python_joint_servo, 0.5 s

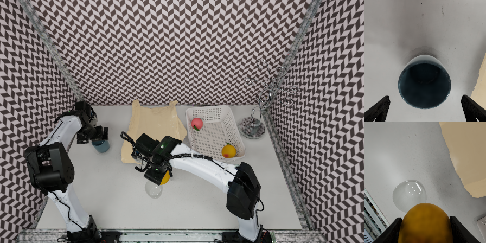R joints 59 109 101 -66 0 -7, 221 55 159, 13 23 -96, 91 -42 3, 64. L joints 10 112 92 -56 0 0, 424 380 96, 23 4 -97, 17 -99 0, 94. Camera -109 -55 892, 63 1 -78, 0 -100 -1
right.servo_j([1.023, 1.902, 1.764, -1.153, 0.003, -0.119])
right.gripper.move(0.064)
left.servo_j([0.167, 1.956, 1.614, -0.974, -0.006, 0.000])
left.gripper.move(0.094)

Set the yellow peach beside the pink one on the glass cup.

right.servo_j([1.126, 1.994, 1.687, -0.993, 0.045, 0.022])
right.gripper.move(0.057)
left.servo_j([0.179, 2.048, 1.560, -0.821, 0.005, 0.002])
left.gripper.move(0.095)
